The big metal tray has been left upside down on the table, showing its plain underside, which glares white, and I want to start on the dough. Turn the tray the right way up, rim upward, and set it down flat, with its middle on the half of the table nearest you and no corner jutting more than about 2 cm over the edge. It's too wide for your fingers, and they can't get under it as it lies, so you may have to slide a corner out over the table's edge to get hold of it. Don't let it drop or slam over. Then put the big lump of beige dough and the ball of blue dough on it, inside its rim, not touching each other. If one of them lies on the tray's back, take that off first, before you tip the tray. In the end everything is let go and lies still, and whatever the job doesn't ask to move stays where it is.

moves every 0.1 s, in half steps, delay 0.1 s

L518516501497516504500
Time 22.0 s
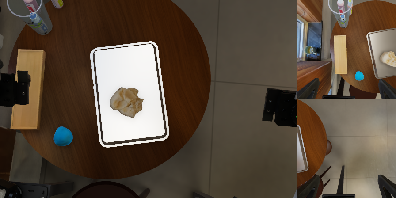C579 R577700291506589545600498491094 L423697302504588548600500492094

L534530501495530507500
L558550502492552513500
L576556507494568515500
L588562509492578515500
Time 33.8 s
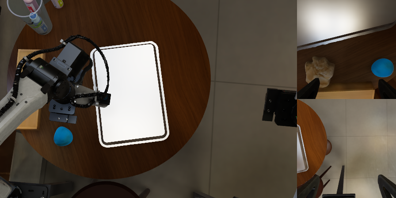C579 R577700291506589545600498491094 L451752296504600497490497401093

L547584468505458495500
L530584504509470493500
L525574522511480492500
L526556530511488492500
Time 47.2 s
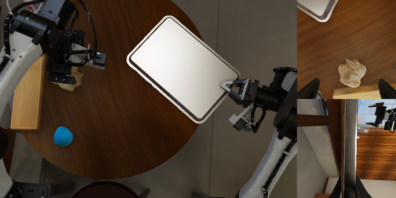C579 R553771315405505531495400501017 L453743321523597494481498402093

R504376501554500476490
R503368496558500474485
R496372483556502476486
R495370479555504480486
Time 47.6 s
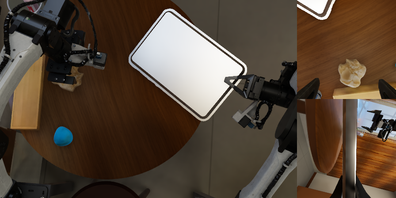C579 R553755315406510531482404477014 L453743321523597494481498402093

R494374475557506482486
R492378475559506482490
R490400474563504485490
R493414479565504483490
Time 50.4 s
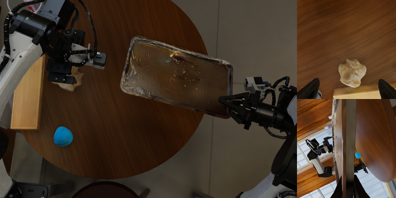C579 R547752299407517532504592461014 L453743322523597494481498402093

R503548496578500489490
R504544501563504495490
R507540505542508500490
R510538512530512504490
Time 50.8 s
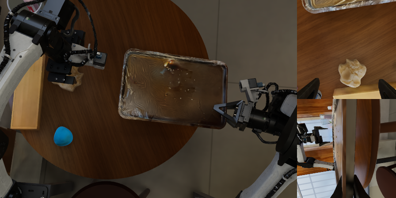C579 R546764296406514530512599490014 L453743322523597494481498402093

R512524516523514505490
R514516518519516507490
R514506518515516506490
R514500518513516508490
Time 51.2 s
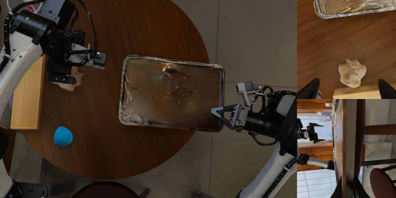C579 R546772295405514529514599498014 L453743322523597494481498402093

R514494518511516510490
R512490516506516511490
R510486512504516511490
R509486509503514510490
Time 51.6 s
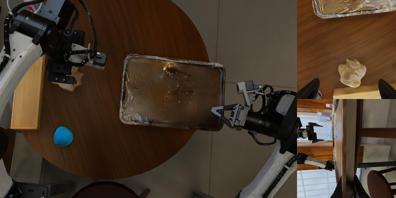C579 R546773296406513530514599501014 L453743322523597494481498402093

R509486509503514510490
R509486509503514510490
R509486509503514510490
R505486507503512510490
R501486504501508508490
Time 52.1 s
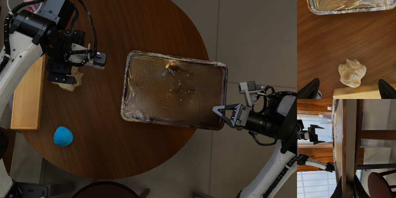C579 R547773297407511534513599502014 L453743322523597494481498402093

R498490502497504506490
R498492500
R498496498
R497498495
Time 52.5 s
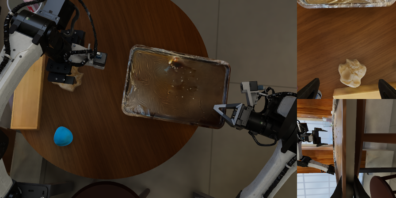C579 R548772298407508537510599503014 L453743322523597494481498402093

R499498496
hold
hold
hold
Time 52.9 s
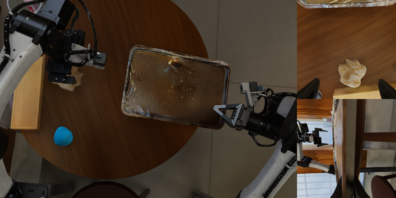C579 R547771298407508537509600501014 L453743322523597494481498402093

hold
R496498489499500494490
R491496478497502490490
R490492472501502482490
R495496479505502477490
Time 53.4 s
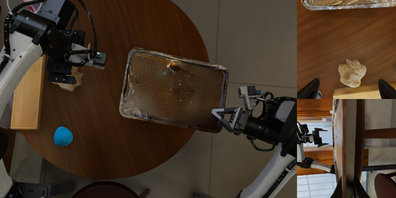C579 R545770294408510537508600495014 L453743322523597494481498402093

R502504488508502475490
R504508488506504475490
R505514495507504477490
R508516501509504481490
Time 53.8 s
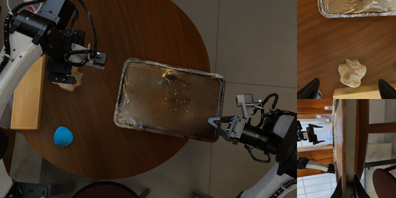C579 R542769286409520537517598491014 L453743322523597494481498402093

R512518514512502486490
R514518518514502488490
R513512520514502490490
R512510518513502492490
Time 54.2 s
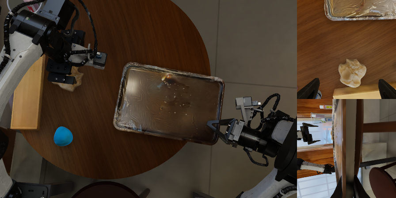C579 R543771286410523537521597491014 L453743322523597494481498402093

R510508516511502494490
R508506513511502496490
R508506511509502495490
R508506511509502495490
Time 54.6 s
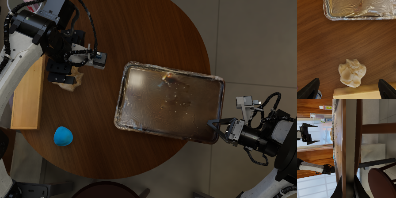C579 R543771287410523537522597492014 L453743322523597494481498402093

R506504511509502495490
R505504509507502497490
R503502505
R501498504
